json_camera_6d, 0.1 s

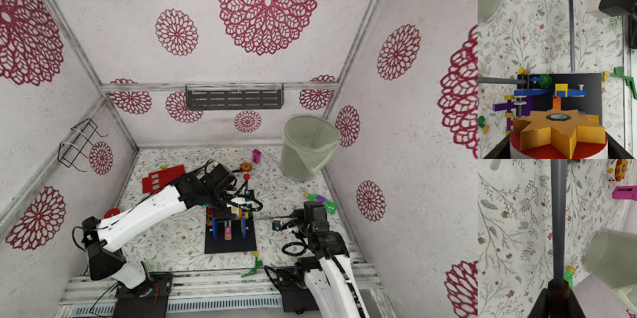R 228 236 763, -8 1 100, -6 -100 0, 16. L -17 179 690, 47 44 76, 5 85 -52, 72. Camera 884, 0 -65 -76
{"right": {"position": [0.228, 0.236, 0.763], "rotation": [-0.994, 0.063, -0.085, -0.063, -0.998, 0.003], "gripper": 0.016}, "left": {"position": [-0.017, 0.179, 0.690], "rotation": [0.880, -0.285, -0.380, 0.049, 0.851, -0.523], "gripper": 0.072}}

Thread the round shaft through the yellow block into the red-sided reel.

{"right": {"position": [0.225, 0.224, 0.772], "rotation": [-0.997, 0.041, -0.064, -0.037, -0.997, -0.068], "gripper": 0.000}, "left": {"position": [-0.017, 0.179, 0.691], "rotation": [0.880, -0.286, -0.380, 0.050, 0.850, -0.524], "gripper": 0.030}}
